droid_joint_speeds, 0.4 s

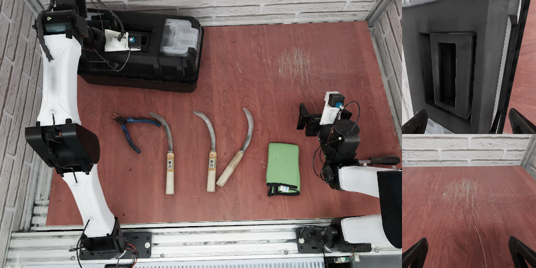R joints 3 89 17 52 3 1, 376 -302 92, 93 -3 -36, -2 -100 1, 95. L joints 3 130 137 -72 14 97, 531 293 210, 43 -22 -88, -89 7 -45, 95. Camera 10 50 915, 33 1 -94, -3 -100 -2

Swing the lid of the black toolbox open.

[0.00, 0.00, 0.00, 0.00, 0.00, 0.00, 0.00, -0.01, 0.10, 0.10, -0.03, -0.01, 0.05, 0.00]
